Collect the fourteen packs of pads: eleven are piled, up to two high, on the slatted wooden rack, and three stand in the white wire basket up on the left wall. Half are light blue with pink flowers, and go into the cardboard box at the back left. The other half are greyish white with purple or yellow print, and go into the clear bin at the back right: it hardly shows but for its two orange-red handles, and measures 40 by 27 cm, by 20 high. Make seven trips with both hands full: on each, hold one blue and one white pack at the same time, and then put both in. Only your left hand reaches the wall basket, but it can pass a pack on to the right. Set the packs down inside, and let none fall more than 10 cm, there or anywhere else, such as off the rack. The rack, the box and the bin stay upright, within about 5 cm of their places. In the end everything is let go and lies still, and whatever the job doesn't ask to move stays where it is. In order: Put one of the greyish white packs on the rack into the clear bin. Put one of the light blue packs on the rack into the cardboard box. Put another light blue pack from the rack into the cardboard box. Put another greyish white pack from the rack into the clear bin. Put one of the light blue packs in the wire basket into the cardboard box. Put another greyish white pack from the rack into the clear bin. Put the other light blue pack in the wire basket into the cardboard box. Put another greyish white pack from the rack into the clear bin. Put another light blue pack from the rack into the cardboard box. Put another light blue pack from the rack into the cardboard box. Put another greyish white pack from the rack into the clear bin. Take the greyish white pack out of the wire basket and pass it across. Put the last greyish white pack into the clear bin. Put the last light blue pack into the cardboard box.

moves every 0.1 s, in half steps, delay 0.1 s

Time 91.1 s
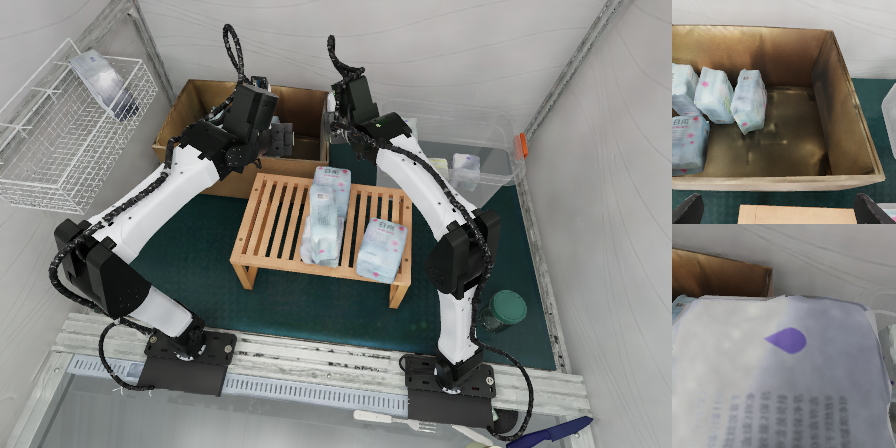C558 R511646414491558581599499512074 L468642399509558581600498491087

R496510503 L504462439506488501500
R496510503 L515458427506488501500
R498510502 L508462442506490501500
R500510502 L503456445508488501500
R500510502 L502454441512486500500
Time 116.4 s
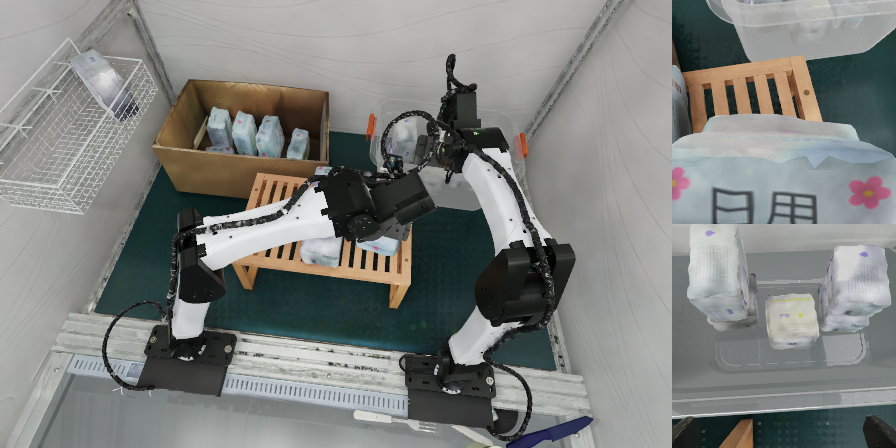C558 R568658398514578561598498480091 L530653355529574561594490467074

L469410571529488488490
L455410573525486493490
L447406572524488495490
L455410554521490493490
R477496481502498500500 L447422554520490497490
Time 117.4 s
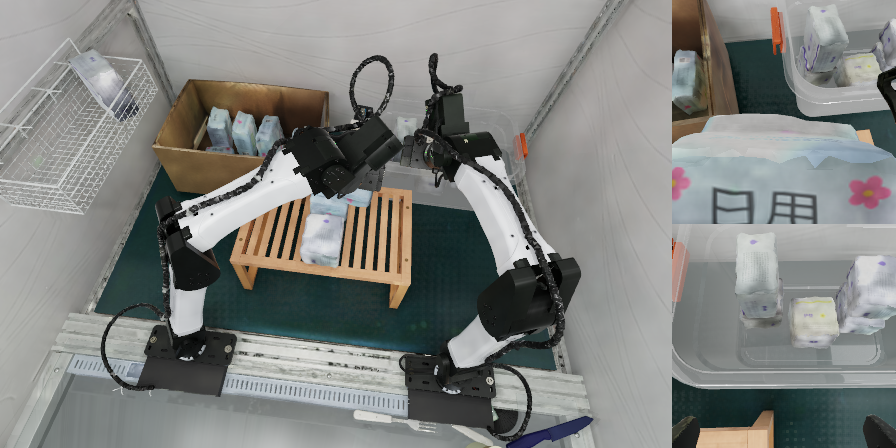C558 R557652392510574566599500485091 L514643378518567572597499477074

R462526443490508497500 L451450539515494494490
R464524444492508497500 L457454540515496492490
R464524440491510495500 L461456543515496490490
R452524430491508493500 L452460551517496490490
R466522440491508493500 L461454543517496488490
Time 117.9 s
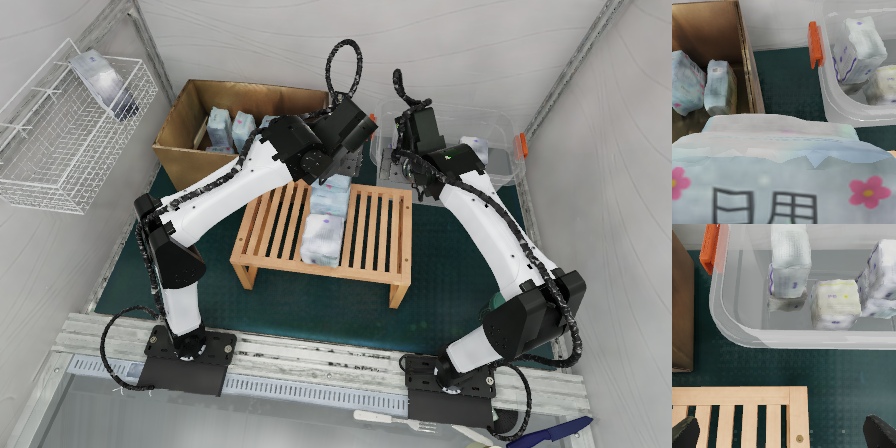C558 R544651382508574567599501487091 L503642386512566574598503481074

R472522441491510493500 L469450538516498486490
R472524439491512493500 L474448536518500485490
R457522431491510491500 L469452538516498486490
R470520443493510491500 L474454534517498488490
R475514447495512493500 L489450524516500486490
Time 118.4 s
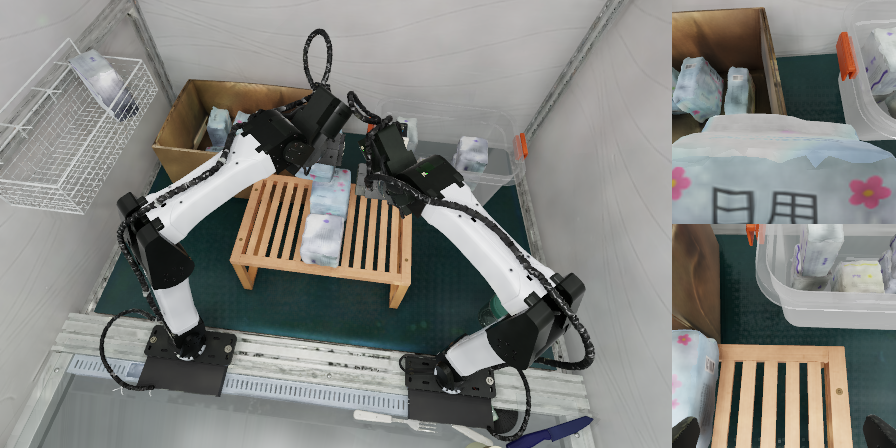C558 R531651372506574567599501490091 L494642393510565575599503484074

R473508447497512492500 L503452510517502488490
R458502439499510492500 L505452505515502488490
R469504452497510492500 L503452506515500488490
R472512455497512490500 L503452506514500486490
R470522454496512486500 L503450506514498486490
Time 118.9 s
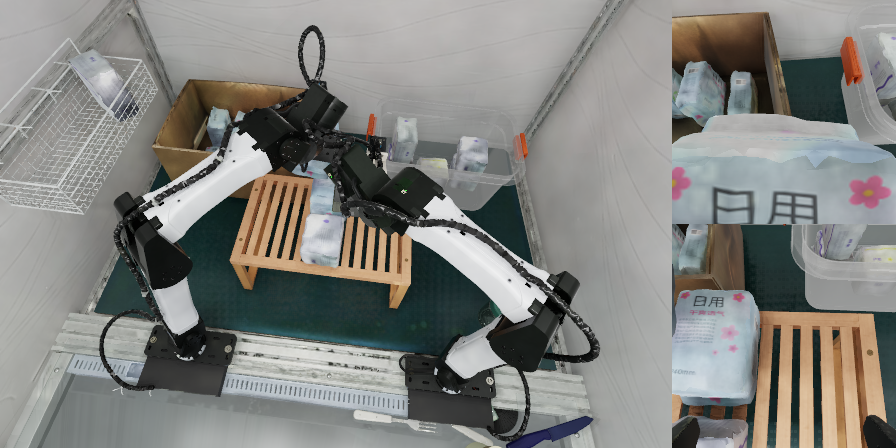C558 R520649361504574567599504490091 L493642395511565576599503483074

R456522445496510484500 L503456504513498488490
R468520456496510486500 L501468504509498493490
R474520459498512486500 L501480504505498495490
R474524457500512484500 L501488504
R465524450500508484500 L500490502
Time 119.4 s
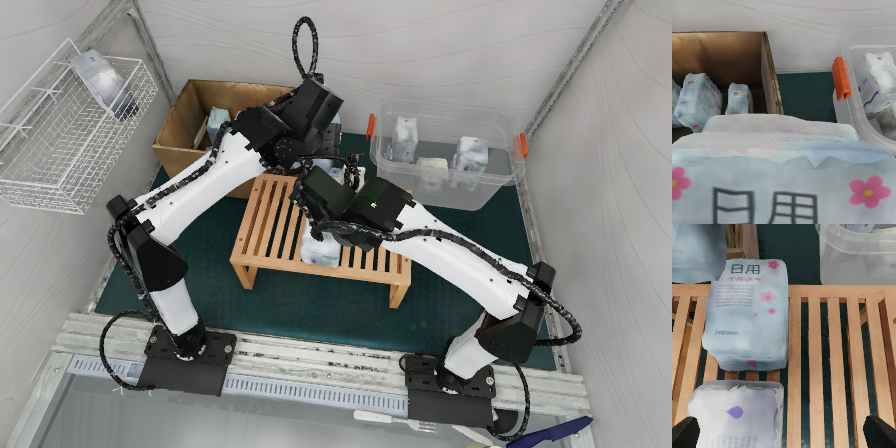C558 R509649352503574567599505490091 L494637395514560578599499483074

R470524458500508484500 L500492502
R484526468500510482500 L498496502
R493522477502512482500
R497524480504510481500
R500524482504508481500
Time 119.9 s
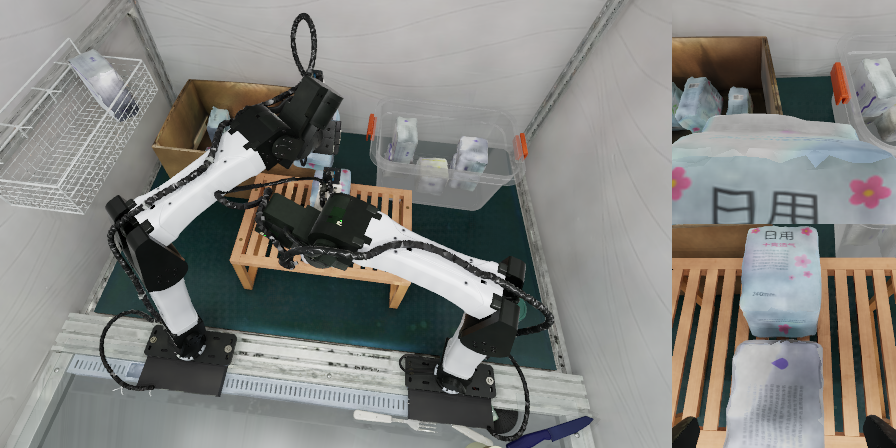C558 R499651344503575566599505490091 L494636395514559579599498483074

R504522485504506481500
R505518489504506481500
R505518491504506481500
R503518494503506479500
R505520491503504479500
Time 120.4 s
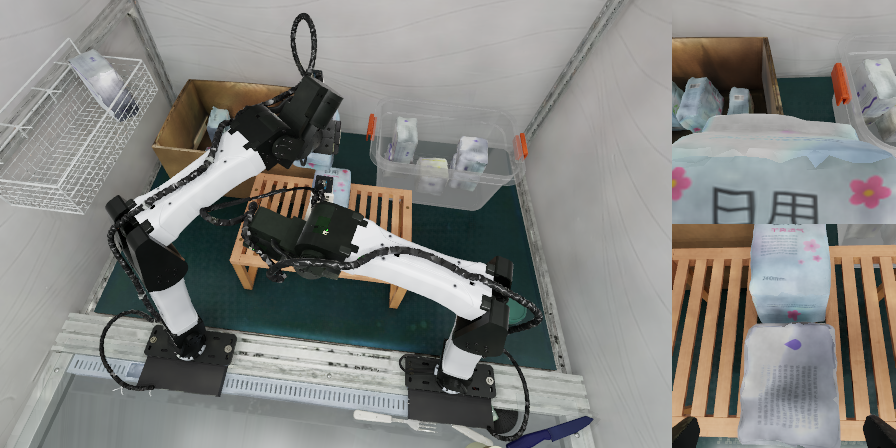C558 R496652340503575566599506489091 L494636395514559579599498484074

R507520495503504479500
R514518496503504479500
R516516500503504479500
R516516502503504479500
R517516504503504479500
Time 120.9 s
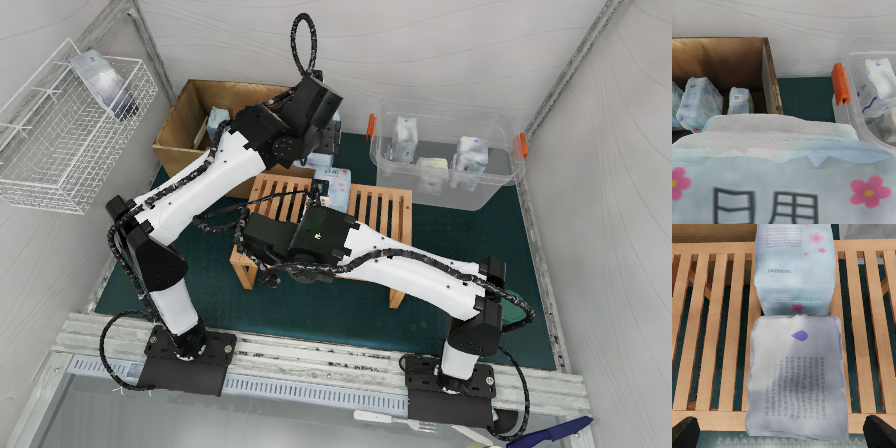C558 R494652339504575566599505488091 L494636395514559579599498484074

R514516502503504479500
R514514502504502481500
R512508500502502488500
R510500501503500494500
R506500501
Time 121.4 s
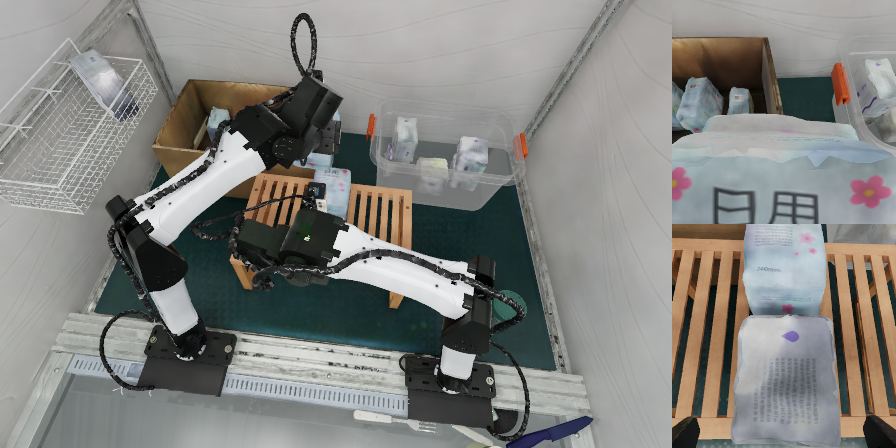C558 R496654339511574567599497487091 L494636395514559579599498484074

hold
hold
hold
R502504498
hold
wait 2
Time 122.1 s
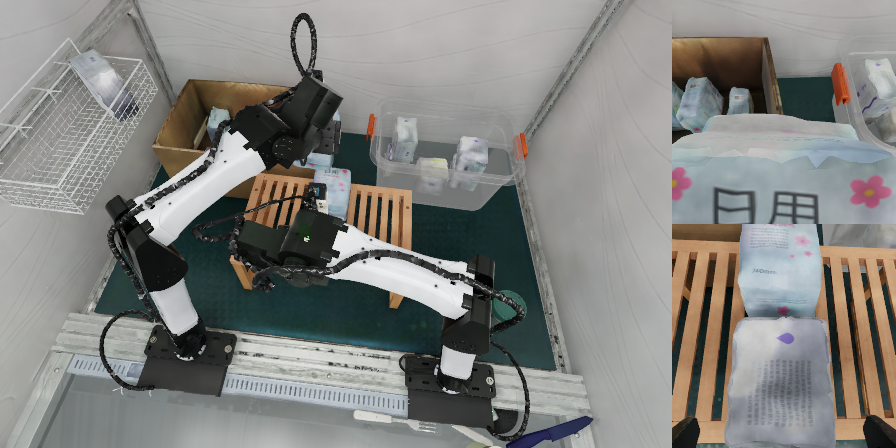C558 R496654339512573567599496487091 L494636395514559579599498484074

hold
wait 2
R500524512499502504500
R503550524498504502500
R504572534
R500578542501504506500
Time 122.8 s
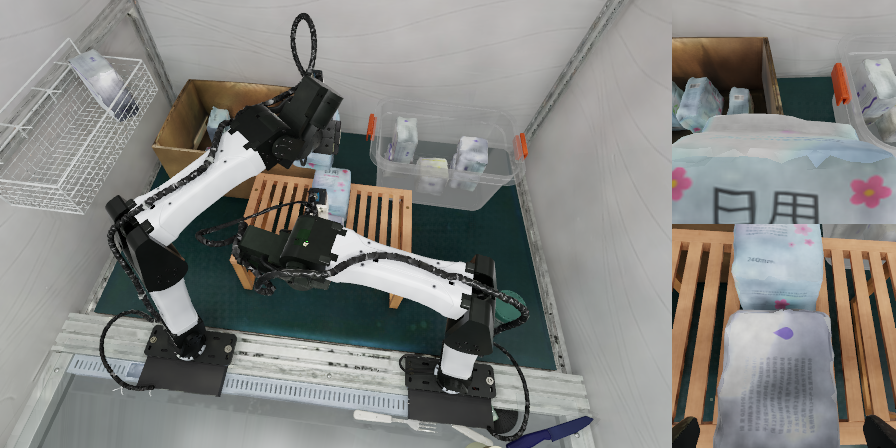C558 R497660340514573567599494487091 L494636395514559579599498484074

R495554535501502510500
R488536528502500512500
R485524526502498512500
R490516519501500510500
R494508513499500508500
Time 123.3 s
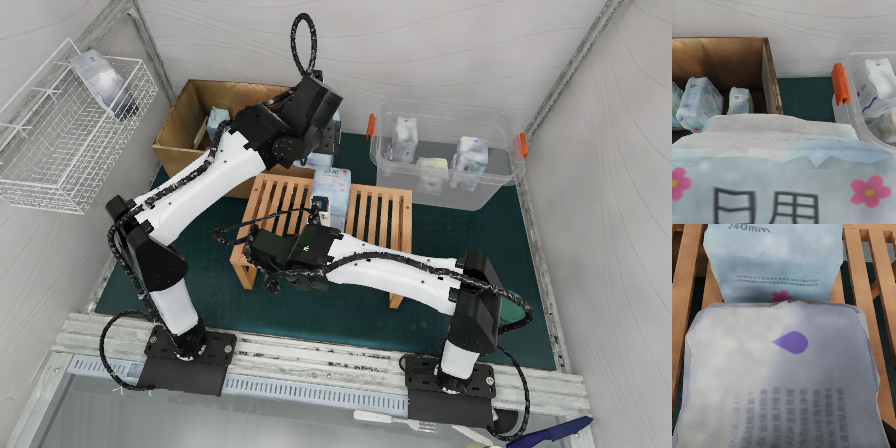C558 R498671345515573567599493486091 L494636395514559579599498484074

R495498509499500508500
R497498506499500506500
R501498504
R501500504
R503500504496500503492
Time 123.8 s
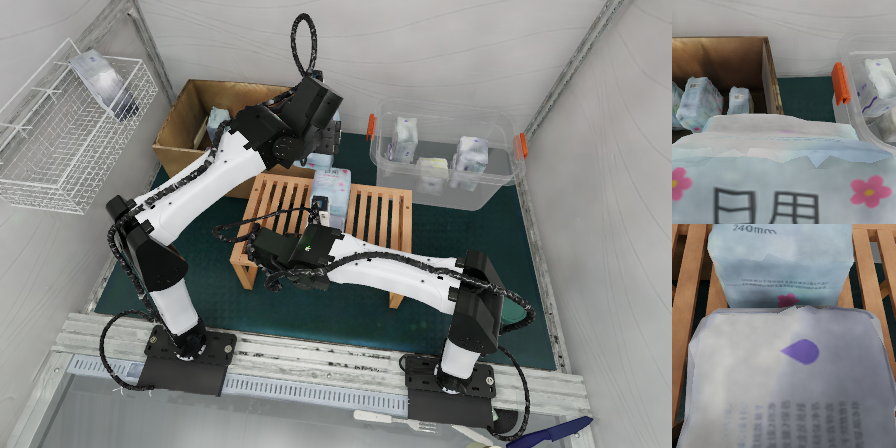C558 R497672346513572568599496486091 L494636395514559579599498484074

R500500502496500503492
R500502498496500501484
R498502498498500500484
R498502498498500500484
R498502498498500500484
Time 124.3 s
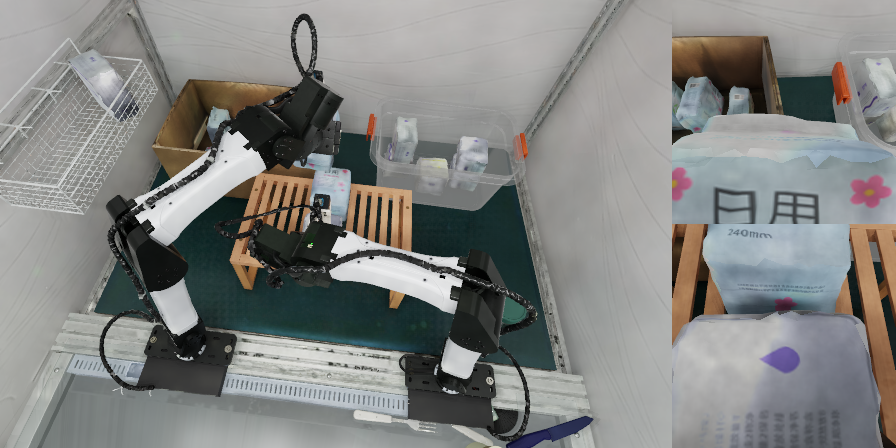C558 R498672347512573567599497486075 L494636395514559579599498484074

R498502498498500500492
R498502498498500500492
R497480496500500500492
R499458496
R511428494
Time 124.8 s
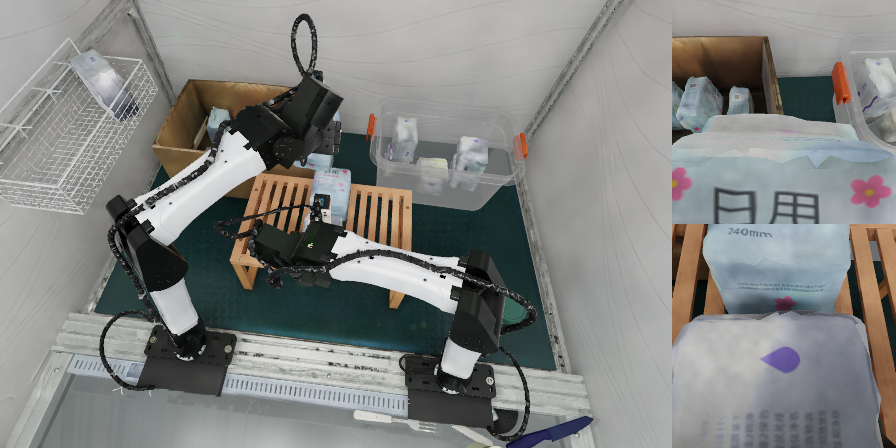C558 R498671346512574567599497486074 L494636395514559579599498484074

R524408495504500499490
R526432495
R524458495
R518480498
R510486501
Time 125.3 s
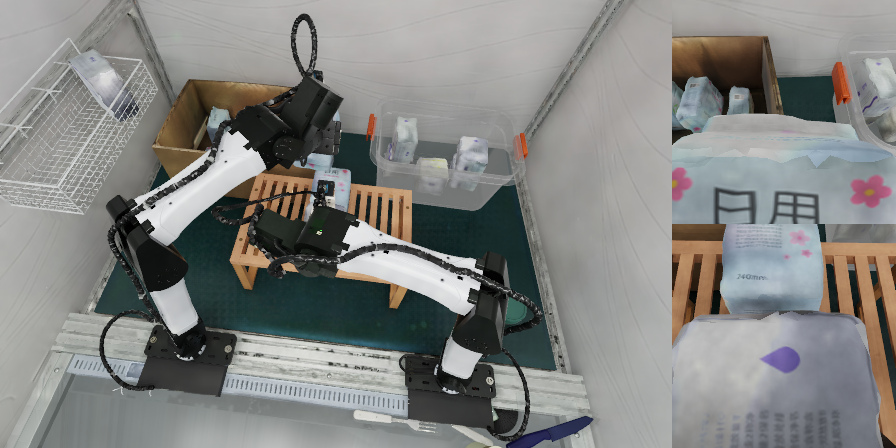C558 R499660345511574566599498486074 L494636395514559579599498484074

R506486501
R504486503
R503486504
R503488506
R503490504
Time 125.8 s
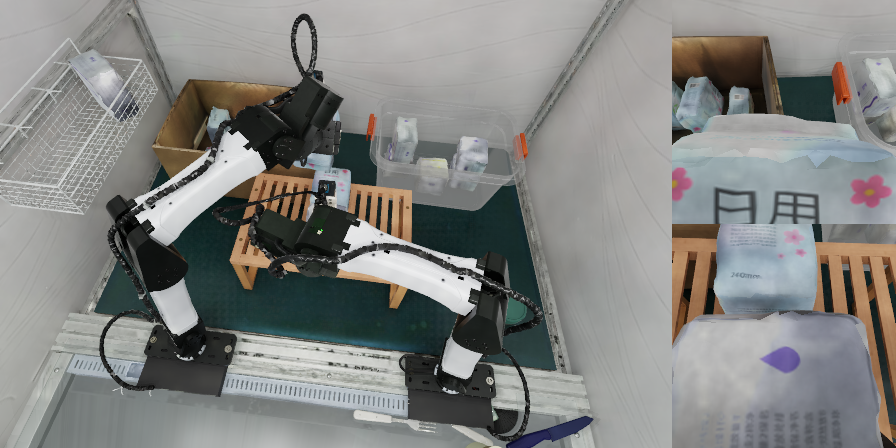C558 R500660345512574566599497486074 L494636395514559579599498484074

R503492504
R501496504
hold
hold
hold
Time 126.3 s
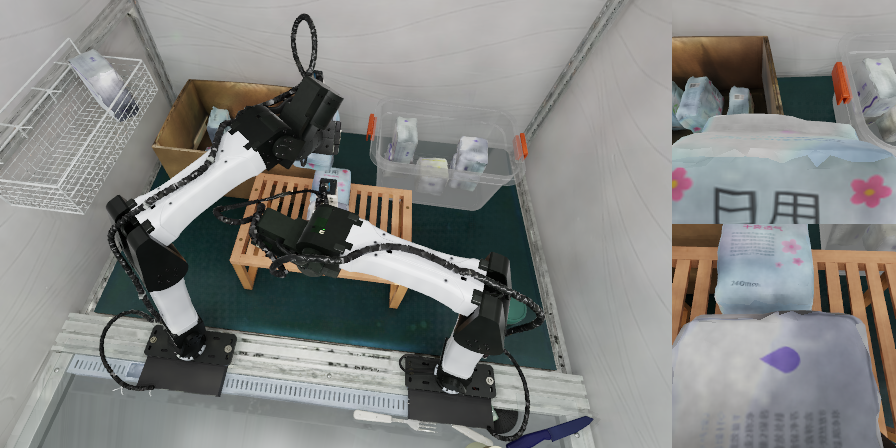C558 R500659346512573567599497486074 L494636395514559579599498484074

hold
R528472500502498500490 L471500524502498500490
R561444500504496501490 L442500550504494501490
R600430525504496501490 L412498578506492499490
R630436549504496499490 L399480590510494497490
R632474579501496492490 L399470592513498492490
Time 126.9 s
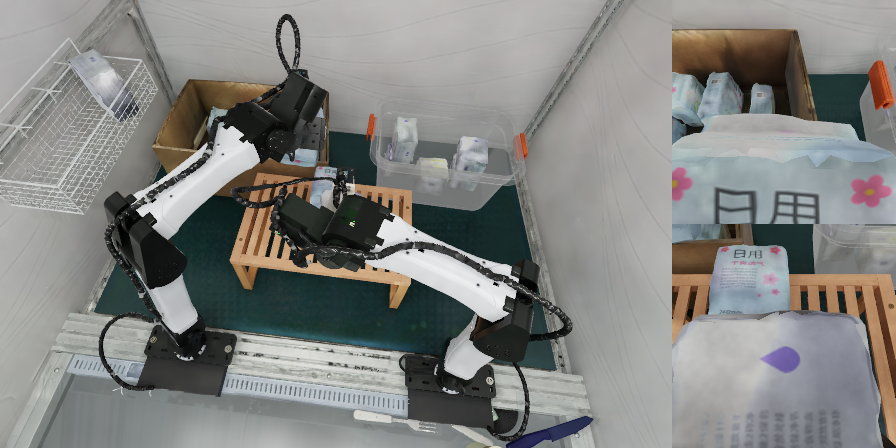C558 R511648348509570571599502486074 L482641404506562578600502491074

R607508595497492490490 L405466589513500492490
R581528608493488491490 L409472589513502492490
R568532614493484495490 L413478590513502494490
R564524619496480501490 L416484598514504496490
R565518621499478504490 L417486604514504496490
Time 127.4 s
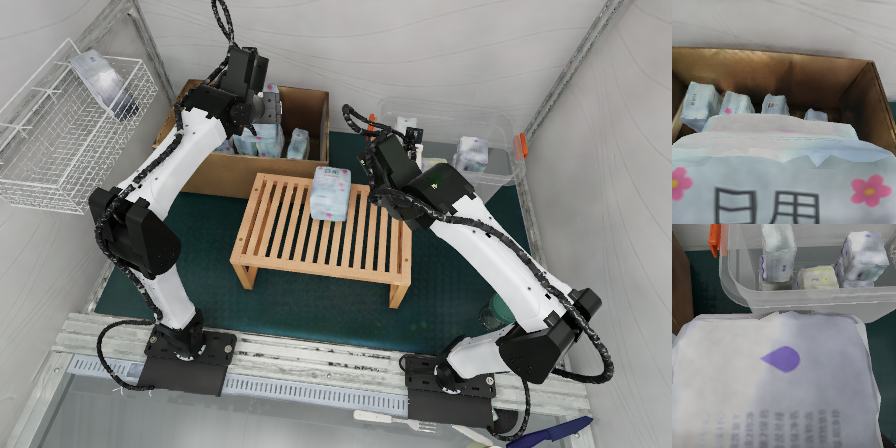C558 R541645367520569569597495477074 L457642422499561579600501501074

R565516624501478506490 L417478606516504496490
R562522631501478506490 L415466604520504495490
R559524639501478508490 L417484592512504496490
R560512645505478509490 L418508580504504497490
R564504645511480511490 L430548554486504498490
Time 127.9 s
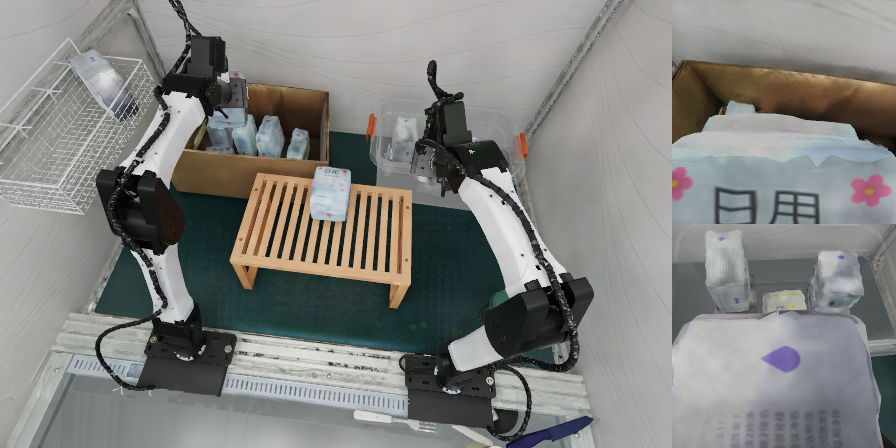C558 R564650388522572565597493476074 L435648440494562578600501508074

R569504642513480508490 L441578530471504496490
R573520638513482508490 L454598506461504495490
R577532635515484508490 L463606493457504492490
R578548631513486508490 L469606482455502492490
R580556629511486509490 L473602481457502492490
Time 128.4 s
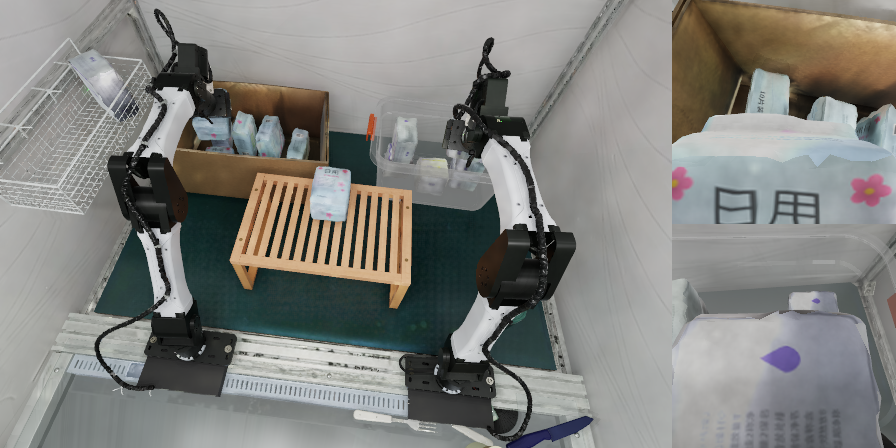C558 R586655410522572566597493475074 L421669445492578562599502512074

R575556623507488509490 L479592479460502491490
R570560616506488511490 L483586478462502491490
R551562598502488512490 L487574480469504492490
R536570576498488512490 L492566483473504492490
R513574553496488513490 L496556482479504493490
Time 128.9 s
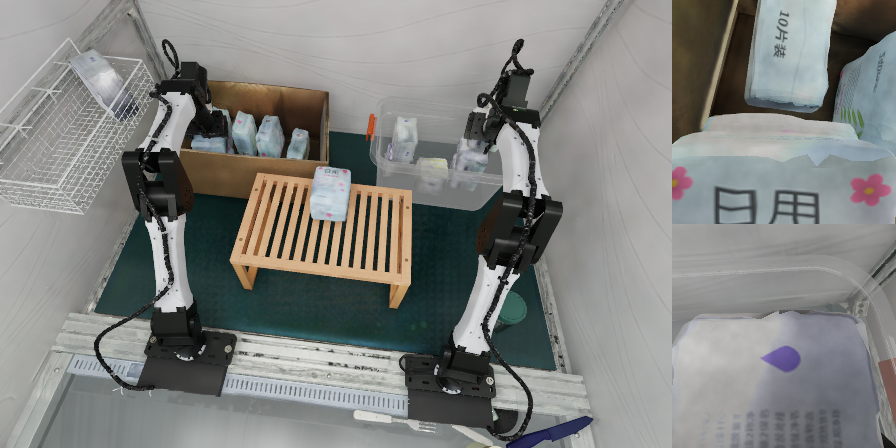C558 R606667429523573565596494473074 L415690442493592539599502514074

R501576540496488513490 L500546488485504494490
R490570530497488510490 L503536490491504495490
R488560528501490510490 L505534491495504495490
R487552526505490509490 L505536493495504495490
R487554524505490509490 L504526497499504494490
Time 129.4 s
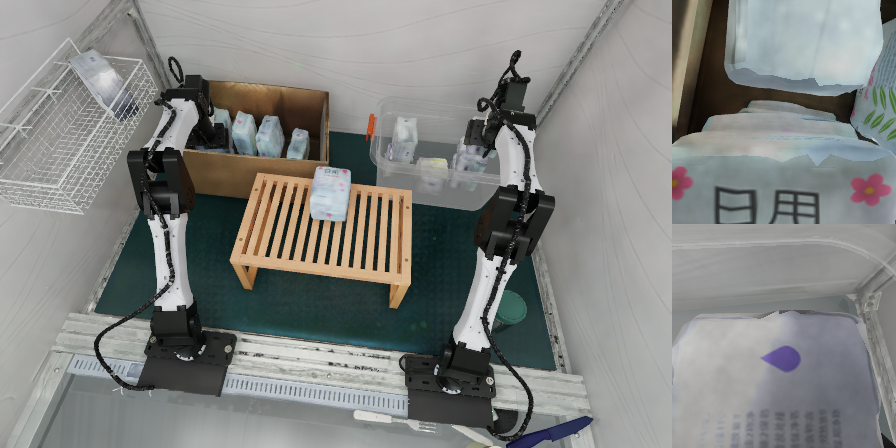C558 R609677433521577561596494474074 L414701439494595529599502514074

R487546522505490509490 L503504506505504495490
R487530524507490509490 L502504502
R487520524509492509490 L504500497
R487522522507492509490 L503498496
R487524520507492509518 L503500494497502496520
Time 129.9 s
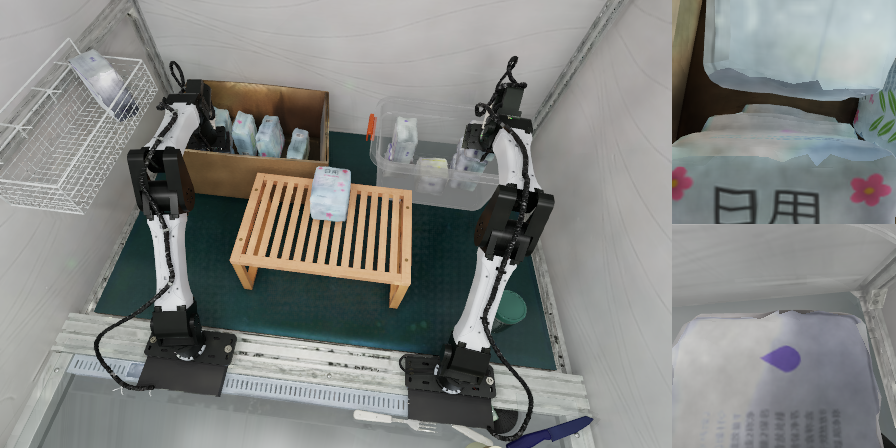C558 R609681433521577561597494475074 L414703440495595531599501513074

R487524520505492509518 L503500494497504496520
R488520516505492509513 L503498494497502496514
R491516511503494508500 L501496496
R495516507501496506500 L501494496
R496516503 L502494498
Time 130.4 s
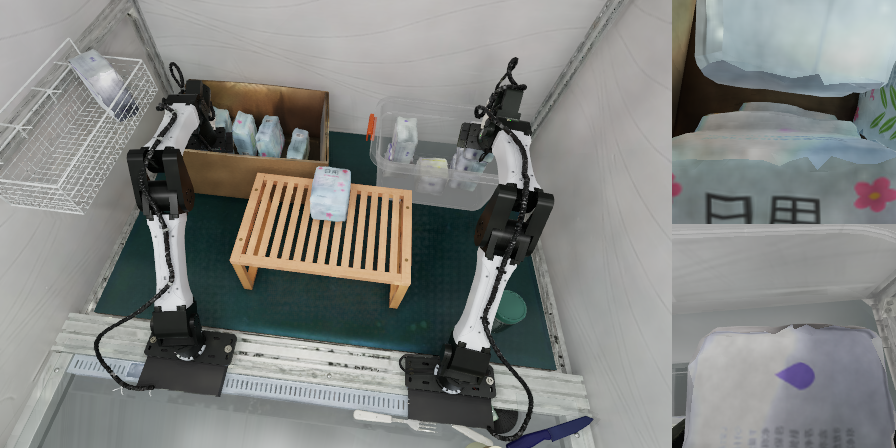C558 R608682435516575564597498478091 L414704440496595530599500513091

R498514498 L502494500
R498508498 L500492502
R497484490 L500474500
R496462484 L500454500504500501500
R495438474 L502432498508500501500
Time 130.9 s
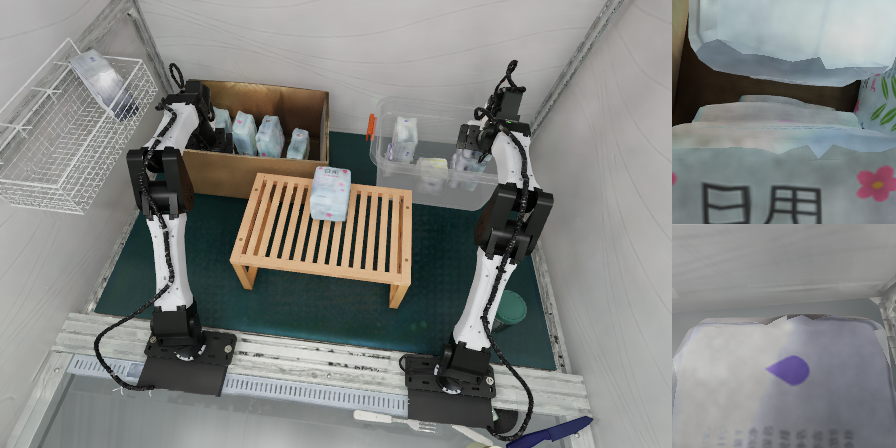C558 R607684436515576564598499479091 L415703439497596529599499512091

R494412469 L501416496510500501500
R494394469 L501412494512500502500
R494386469506502497500 L502406498516500502500
R494402471506502497500 L502426500514500502500
R497414474506502497500 L502448502510500503500
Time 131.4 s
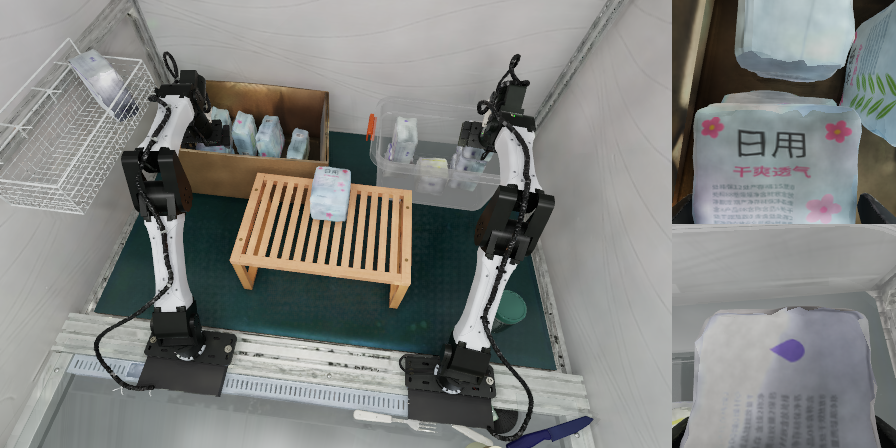C558 R607679433514578561598499479091 L415693438497595532599499512091

R497426480508502497500 L500468502506500501500
R498430484508502497500 L501476504
R498430486510500497500 L501476506506500501500
R498430486510502497500 L501478506506500501500
R498432488510502497500 L501484504
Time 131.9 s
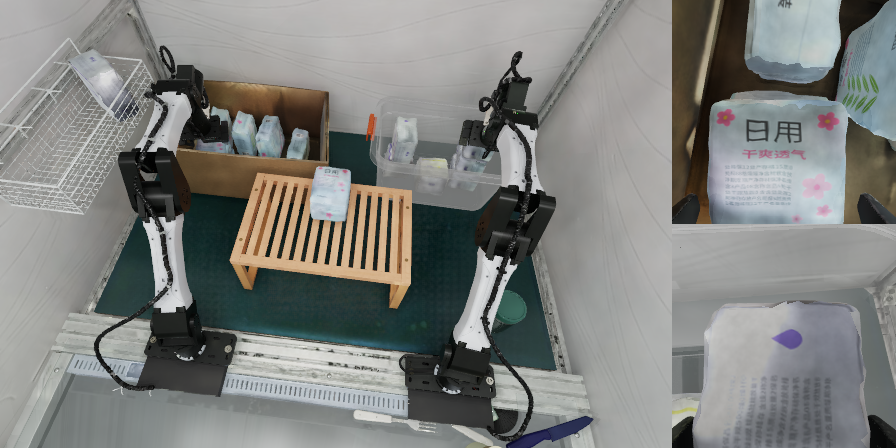C558 R606677431514579560598499479091 L415690437497594533599499512091

R501448494508502497500 L501484504
R502476498 L501484504
R502508498 L501486504
R500524498 L501488504
R500524500 L500492502
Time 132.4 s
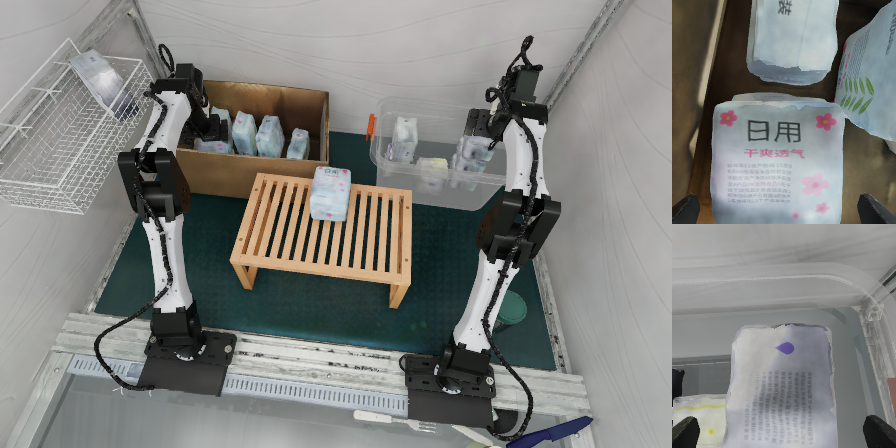C558 R606666430515575565598499479091 L415689438497594534599499512091

R500522502
R500522502
R500520502 L500504500
R500520502 L500504500
R500520502
R500520502 L500504500
R500518502 L500504500
R501514504 L500504500
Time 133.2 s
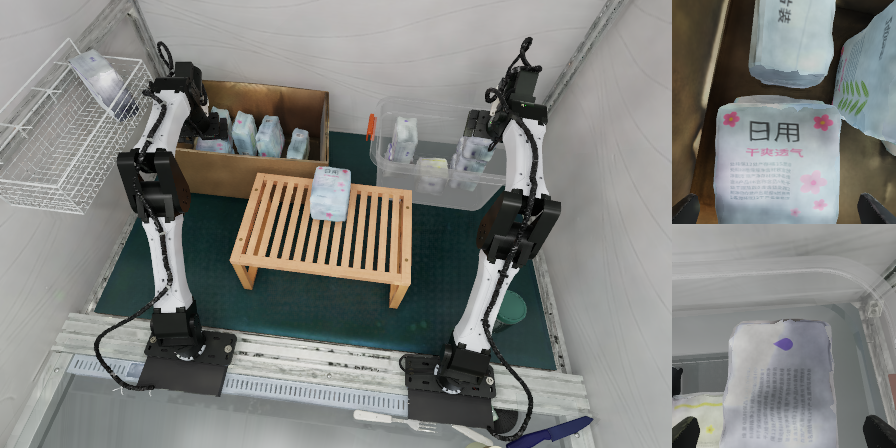C558 R606667430515575564598499478091 L415688438497593535599499512091

R503510504 L500504500
R500504502 L500504500
hold
R500494502 L500504500
R502492502
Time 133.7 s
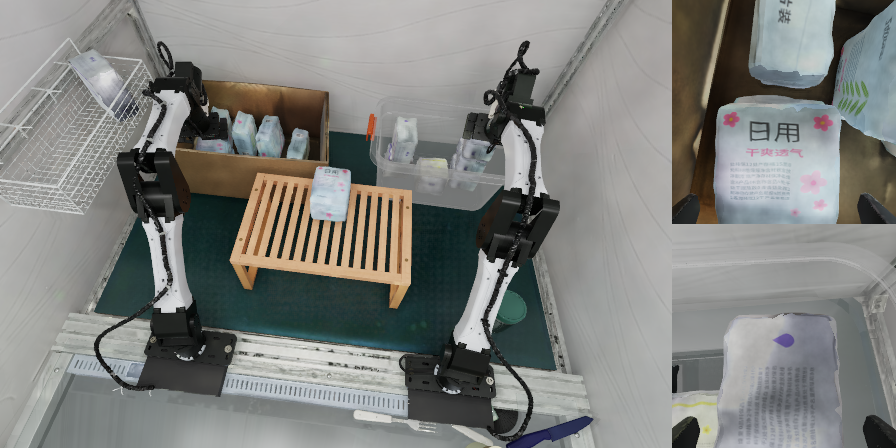C558 R606670430515577562598499478091 L415688438497593535599499512091

R500492502 L502504500
R500492502 L502504500
R500492502 L500504500
R500492502 L500504498
R500492502 L500504498
R500492502 L500504498
R494458487506498499500 L503470492504500501500
R488426469510496497500 L508434485510498503500
R471414447520486495500 L523412475523492505500
R456404427527478494500 L536400467533488508500
R439404419539468493500 L552404465542482511492
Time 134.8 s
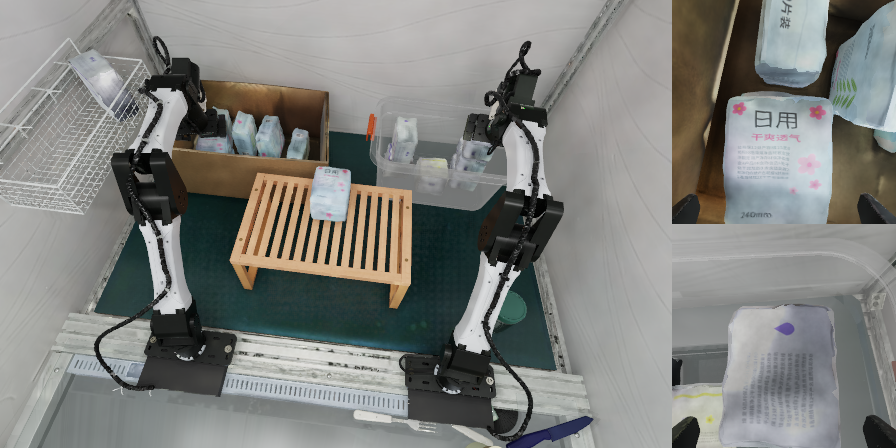C558 R604668425514577563598499479091 L416681435495592539599499513091

R430402433552460493500 L558406478552476511492
R423416436554454495500 L540398485554470513495
R417424440552450497500 L522386483554464513500
R413422439550446497500 L494362483550462511500
R410418433548444500500 L474350475545460508500
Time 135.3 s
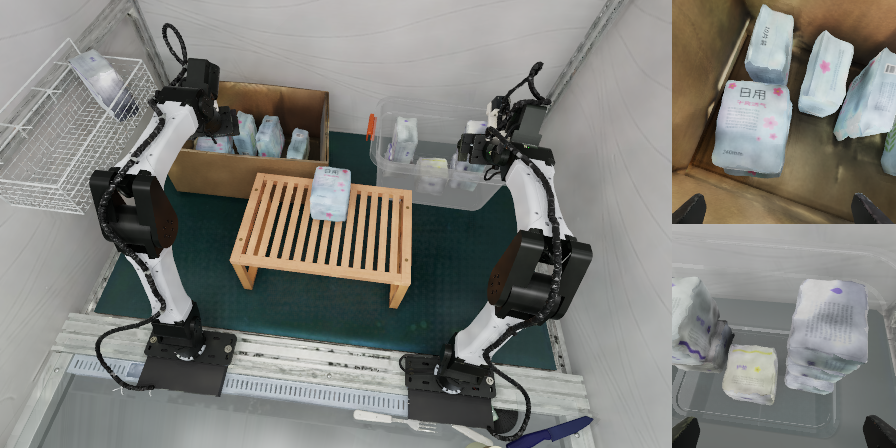C558 R591658407498562579600502500091 L427663425484578560597502523084

R408418428547442502500 L465348466540460509500
R405422422543442504500 L464344458538460511500
R402430418539442507500 L471344449536460515500
R400438415538440509500 L470346441533460518500
R399442411536440511500 L456352439531460520500
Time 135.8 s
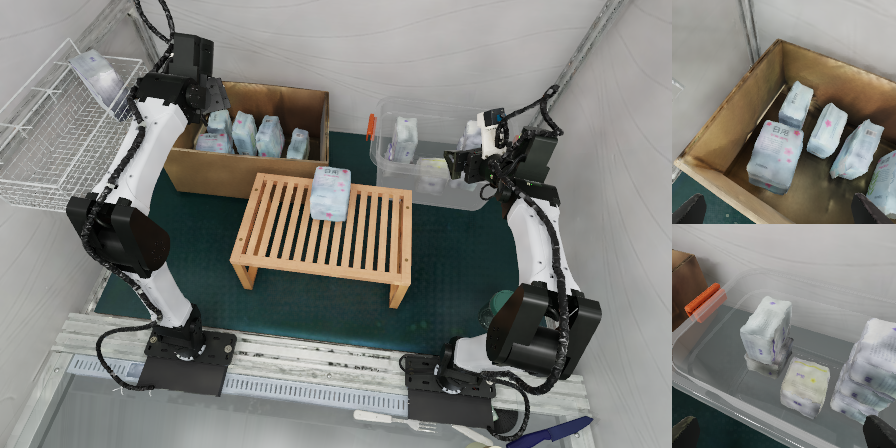C558 R576647393471541587595502531091 L424634418467559574591499541084

R399444407534440512500 L437360440527460523500
R398444405532440514500 L407382442525462521500
R400446402530440516500 L388396446523464519500
R404452404526442517500 L378426460516470512500
R409458407523446519500 L372444475513472508500
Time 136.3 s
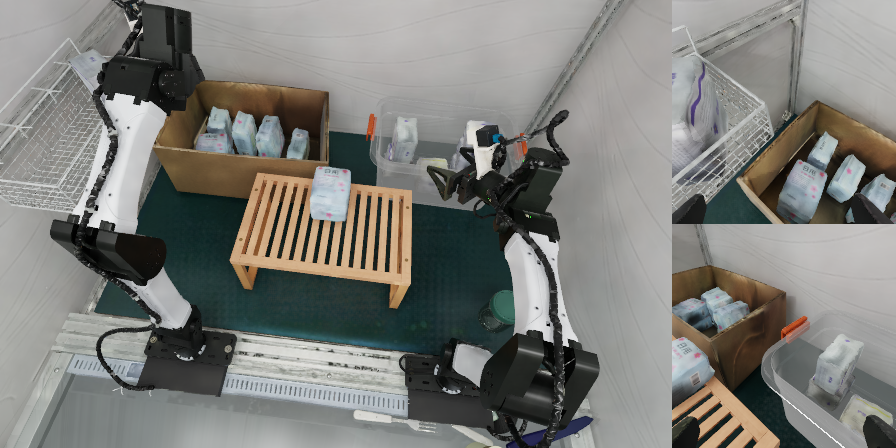C558 R560638377442521579581501559091 L412610409448542575582498558084

R419464420519450518500 L394460494510480501500
R426470427514456516500 L416472507505488495500
R442474441510462515500 L442478516505494493500
R449482448506468513500 L457496524497498492500
R458486457503474510500 L473518526491500493500
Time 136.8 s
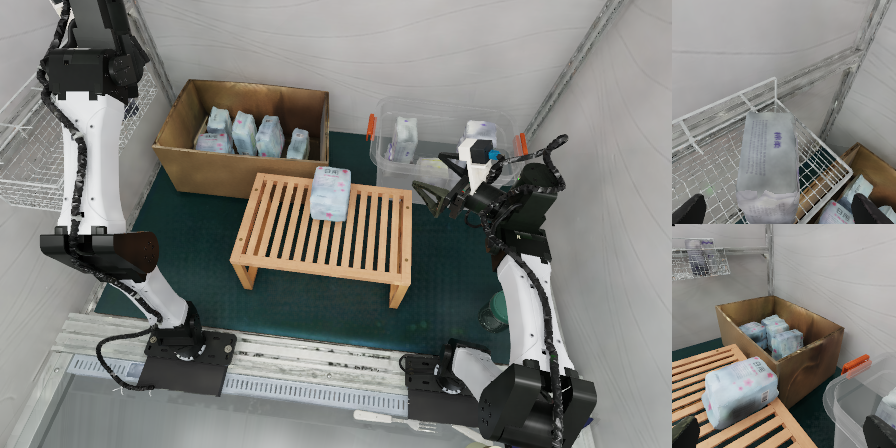C558 R547632365423506564564500577091 L392601404438537569572492569084

R465490462503478508500 L479520525489500493500
R476494471501484506500 L489520520491502495500
R483502480499488504500 L492514515494500497500
R488506485496492503500 L496516513496500497500
R490508489496494503500 L496512515
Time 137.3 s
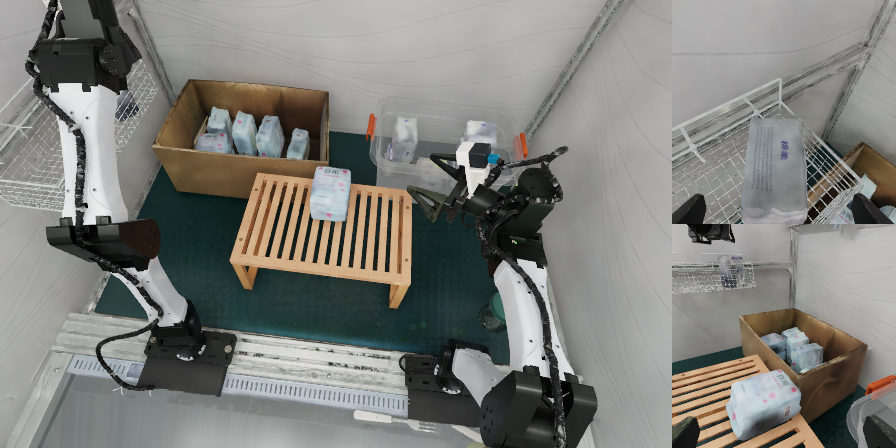C558 R543629361418501557557498582091 L389601406439540568572492569084

R491510491494494503500 L496512515
R491512491494496503500 L496512515
R493508493496496501500 L496510513
R495504495 L497508508
L499502504
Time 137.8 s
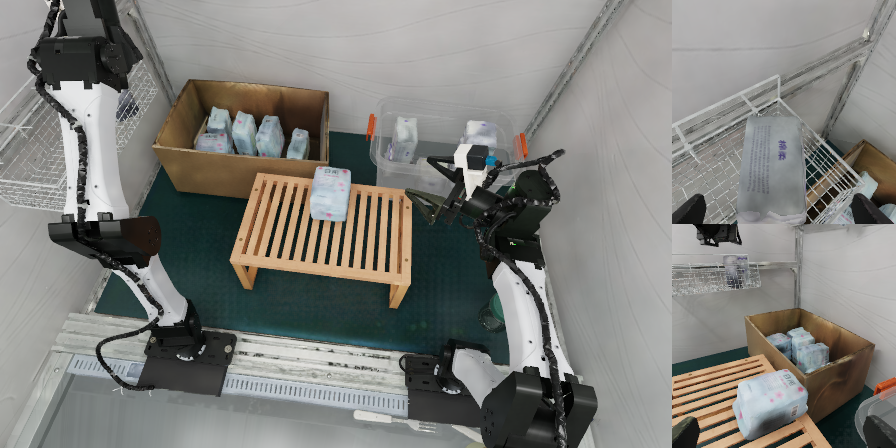C558 R542629360417501555555500583091 L388603407439542567572493569084

hold
hold
hold
hold
hold
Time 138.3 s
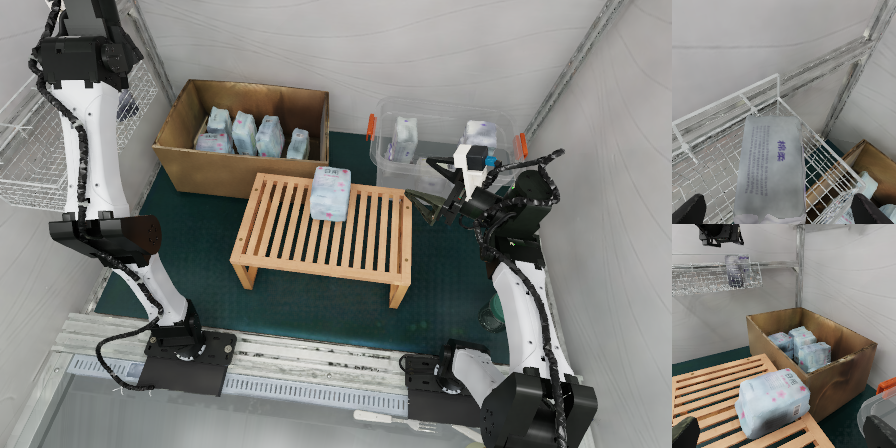C558 R542630360416501555555501584091 L388603408439542567572493569084

hold
hold
hold
hold
L487520508498498498500
